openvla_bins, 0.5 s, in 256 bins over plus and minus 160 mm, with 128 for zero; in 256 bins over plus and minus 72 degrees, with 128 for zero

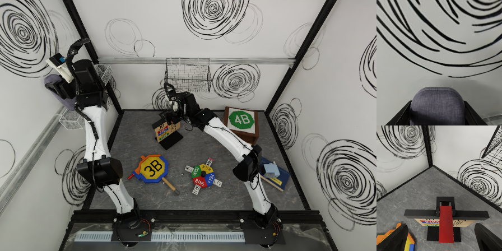R -93 -71 819, -63 -17 75, 70 -53 47, 85. L -516 -168 615, -98 -15 10, 18 -73 66, 63. Camera 894, 1 -64 -77

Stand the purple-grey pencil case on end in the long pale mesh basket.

128 128 128 128 129 128 231 125 148 153 127 132 125 155
